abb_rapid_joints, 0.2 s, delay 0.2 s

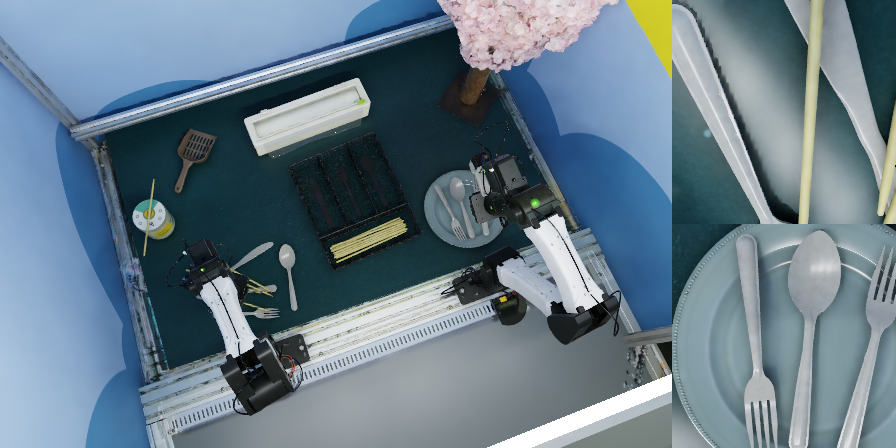R joints 7 47 58 -78 3 7, 164 -293 189, 39 0 -92, 0 -100 0, 22. L joints 11 68 45 -70 1 -43, 152 331 75, -6 -2 -100, 80 -60 -4, 15. Camera -124 168 1364, 28 -10 -95, -33 -94 0
T_ROB_R: MoveAbsJ [7.2,47.2,57.6,-78.0,2.9,6.6], vmax, fine, tool0;
T_ROB_R: g_MoveTo 22.4;
T_ROB_L: MoveAbsJ [10.7,67.9,44.5,-70.0,1.2,-43.3], vmax, fine, tool0;
T_ROB_L: g_MoveTo 14.9;

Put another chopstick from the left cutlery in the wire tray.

T_ROB_R: g_MoveTo 23.1;
T_ROB_L: MoveAbsJ [11.6,73.4,37.6,-54.4,0.8,-41.5], vmax, fine, tool0;
T_ROB_L: g_MoveTo 14.6;
